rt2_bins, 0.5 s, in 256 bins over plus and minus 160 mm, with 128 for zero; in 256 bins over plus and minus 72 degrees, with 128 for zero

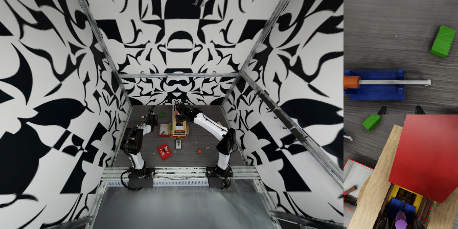R 382 2 224, 51 20 -83, 37 -93 1, 25. L 459 256 75, 74 6 -67, 9 -100 1, 26. Camera -116 79 904, 62 -1 -78, -1 -100 1

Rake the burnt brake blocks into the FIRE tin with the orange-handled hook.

0 129 126 127 128 128 128 186 128 128 128 128 128 128 182
